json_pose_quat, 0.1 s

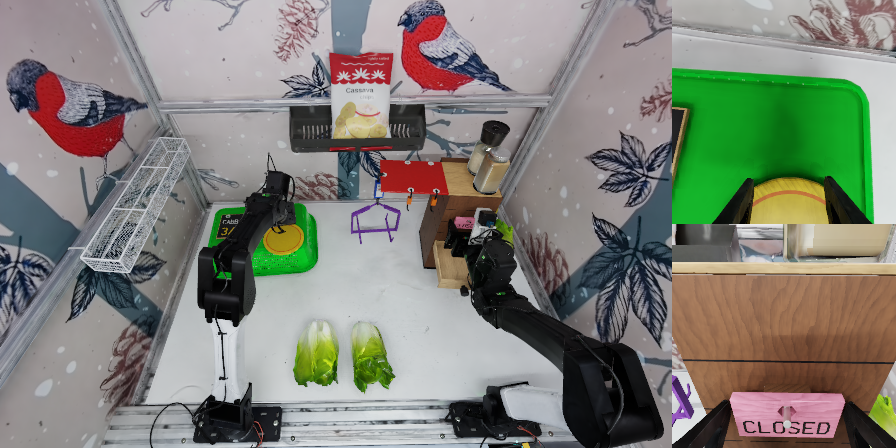R 411 -289 247, 99 -9 -6, -9 -100 0, 84. L 552 244 137, 57 8 -82, 14 -99 0, 49. Camera -130 67 884, 66 0 -75, -2 -100 -1
{"right": {"position": [0.411, -0.289, 0.247], "rotation": [0.030, 0.728, -0.034, 0.684], "gripper": 0.084}, "left": {"position": [0.552, 0.244, 0.137], "rotation": [0.020, -0.950, -0.068, -0.303], "gripper": 0.049}}

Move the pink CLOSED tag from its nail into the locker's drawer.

{"right": {"rotation": [0.030, 0.727, -0.034, 0.685]}, "left": {"position": [0.546, 0.243, 0.155], "rotation": [0.025, -0.950, -0.066, -0.303], "gripper": 0.050}}
